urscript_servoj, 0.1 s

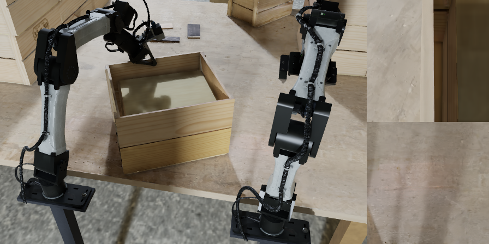R joints -12 77 97 -83 -6 -10, 276 -348 316, 47 1 -88, 0 -100 -1, 94. L joints -12 114 108 -53 33 43, 459 124 217, 31 -61 -73, -89 -45 0, 7. Camera -586 -181 855, 75 14 -64, 19 -98 0
servoj([-0.2086, 1.3362, 1.6993, -1.4556, -0.1127, -0.1800]) # right
rq_move(0) # right
servoj([-0.2028, 1.9963, 1.8818, -0.9271, 0.5701, 0.7456]) # left
rq_move(235) # left

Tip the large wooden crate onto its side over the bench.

servoj([-0.1039, 1.9523, 1.8275, -0.9270, 0.4407, 0.7047]) # left
rq_move(255) # left
